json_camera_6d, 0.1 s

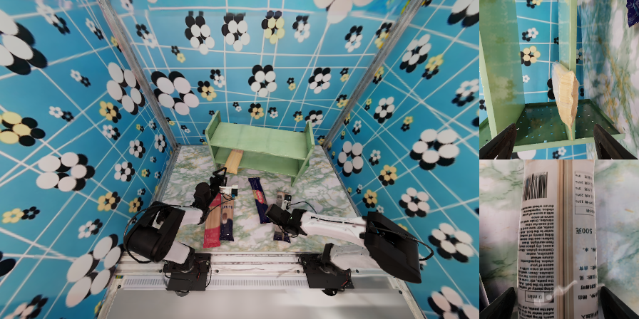R 224 299 752, 13 17 98, 97 19 -16, 85. L -79 80 758, 44 -63 63, -3 70 72, 78. Camera 794, -1 -64 -77
{"right": {"position": [0.224, 0.299, 0.752], "rotation": [0.215, -0.967, 0.138, 0.968, 0.192, -0.161], "gripper": 0.085}, "left": {"position": [-0.079, 0.080, 0.758], "rotation": [0.895, 0.335, -0.294, -0.025, 0.698, 0.716], "gripper": 0.078}}

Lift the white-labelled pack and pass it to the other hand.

{"right": {"position": [0.224, 0.302, 0.753], "rotation": [0.207, -0.967, 0.151, 0.970, 0.183, -0.158], "gripper": 0.085}, "left": {"position": [-0.080, 0.091, 0.769], "rotation": [0.892, 0.334, -0.304, -0.043, 0.734, 0.678], "gripper": 0.078}}
